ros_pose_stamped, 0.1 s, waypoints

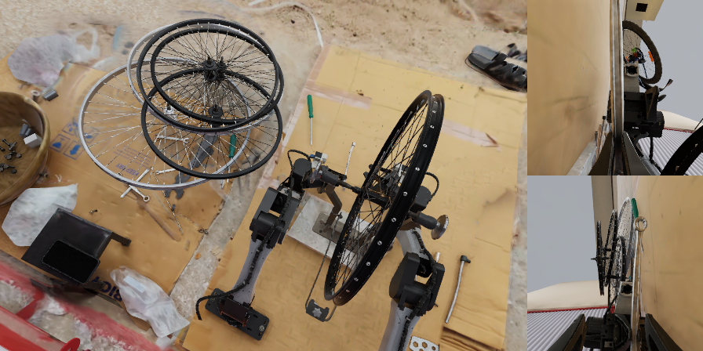R 620 19 95, 39 92 -3, -6 -1 -100, 53. L 563 91 71, 56 -82 -9, 14 -2 99, 9. Camera 52 143 1040, 36 19 -91, 47 -88 0
right_pose: {position: {x: 0.6203, y: 0.0190, z: 0.0950}, orientation: {x: -0.700, y: 0.160, z: -0.121, w: 0.685}}
right_gripper: {position: 0.0533}
left_pose: {position: {x: 0.5634, y: 0.0906, z: 0.0714}, orientation: {x: 0.695, y: 0.254, z: 0.164, w: 0.653}}
left_gripper: {position: 0.0093}

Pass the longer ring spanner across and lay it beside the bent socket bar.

right_pose: {position: {x: 0.6226, y: 0.0255, z: 0.1021}, orientation: {x: -0.697, y: 0.150, z: -0.137, w: 0.687}}
right_gripper: {position: 0.0539}
left_pose: {position: {x: 0.5734, y: 0.0749, z: 0.0943}, orientation: {x: 0.681, y: 0.206, z: 0.191, w: 0.677}}
left_gripper: {position: 0.0000}
